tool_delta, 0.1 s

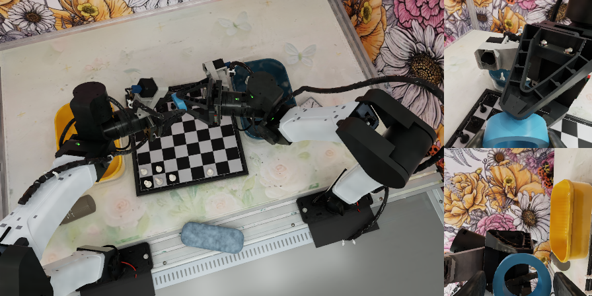R -90 597 297, -100 1 8, 1 100 -2, 61. L -108 599 289, 82 29 49, 51 -2 -86, 47. Camera 792, 0 96 29, 100 0 0

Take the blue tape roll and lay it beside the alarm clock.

R500500499500500500495 L500500500500500500456
